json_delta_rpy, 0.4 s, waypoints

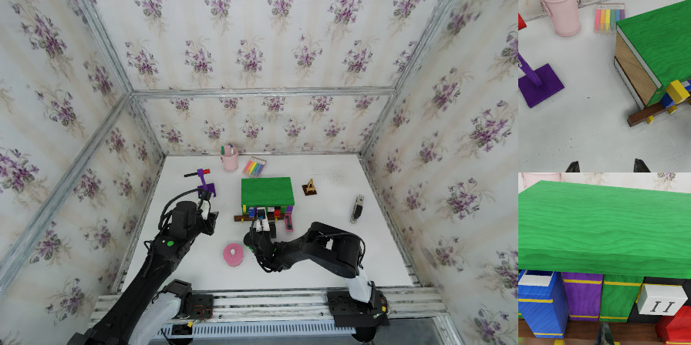R 314 22 68, 97 0 -25, 2 -100 7, 0. L 278 214 177, 76 -29 -59, -35 -94 0, 39. Camera -118 48 884, 64 -2 -77, -2 -100 0

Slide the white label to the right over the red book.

{"right": {"position": {"x": 11.1, "y": -5.9, "z": 14.9}, "rotation": {"roll": 3.1, "pitch": -2.0, "yaw": -1.1}, "grip": 0.01}, "left": {"position": {"x": 0.7, "y": 0.3, "z": -1.0}, "rotation": {"roll": -0.1, "pitch": 0.2, "yaw": 0.4}, "grip": 0.41}}
